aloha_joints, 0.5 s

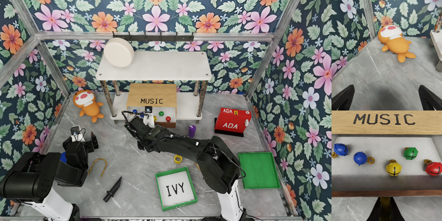R joints 52 113 86 -25 39 40, 391 22 143, 79 -1 -62, -2 -100 -1, 12. L joints -1 93 14 65 -19 -1, 369 353 98, 92 31 -24, 30 -95 -7, 95. Camera -130 -44 883, 64 -1 -76, 0 -100 1
[-0.012, 1.628, 0.248, 1.135, -0.335, -0.023, 1.00, 0.915, 1.980, 1.510, -0.438, 0.683, 0.695, 0.13]

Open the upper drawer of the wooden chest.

[-0.012, 1.628, 0.248, 1.135, -0.335, -0.023, 1.00, 0.998, 1.905, 1.438, -0.523, 0.709, 0.779, 0.08]
